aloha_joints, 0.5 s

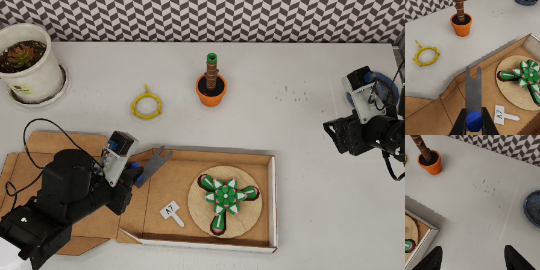R joints -6 77 65 -37 -22 -23, 370 -283 199, 63 30 -72, 42 -91 -1, 67. L joints -27 58 35 -13 8 5, 279 135 158, 64 -50 -59, -60 -80 2, 16. Camera -1 -5 851, 46 1 -89, 1 -100 0
[-0.474, 1.016, 0.618, -0.228, 0.141, 0.087, 0.17, -0.109, 1.349, 1.131, -0.644, -0.376, -0.403, 0.72]

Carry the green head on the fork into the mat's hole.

[-0.359, 1.274, 0.764, -0.078, -0.019, -0.015, 0.00, -0.109, 1.349, 1.131, -0.644, -0.376, -0.403, 0.72]
